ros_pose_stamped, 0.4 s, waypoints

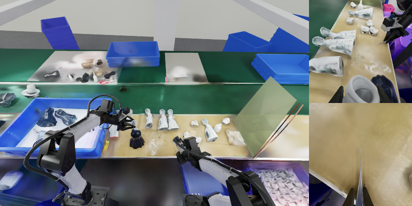R 262 -179 15, 39 32 -86, 61 -79 -2, 10. L 369 113 165, 12 -89 -44, -98 -18 10, 42. Camera -48 -38 846, 66 4 -75, 7 -100 1
right_pose: {position: {x: 0.2623, y: -0.1790, z: 0.0146}, orientation: {x: -0.914, y: -0.309, z: -0.245, w: 0.092}}
right_gripper: {position: 0.0104}
left_pose: {position: {x: 0.3688, y: 0.1134, z: 0.1649}, orientation: {x: 0.668, y: -0.522, z: 0.381, w: 0.369}}
left_gripper: {position: 0.0418}

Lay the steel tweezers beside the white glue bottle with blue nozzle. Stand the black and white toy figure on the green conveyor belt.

right_pose: {position: {x: 0.2630, y: -0.1811, z: 0.0260}, orientation: {x: -0.915, y: -0.310, z: -0.243, w: 0.085}}
right_gripper: {position: 0.0000}
left_pose: {position: {x: 0.3693, y: 0.1133, z: 0.1755}, orientation: {x: 0.665, y: -0.524, z: 0.386, w: 0.367}}
left_gripper: {position: 0.0000}
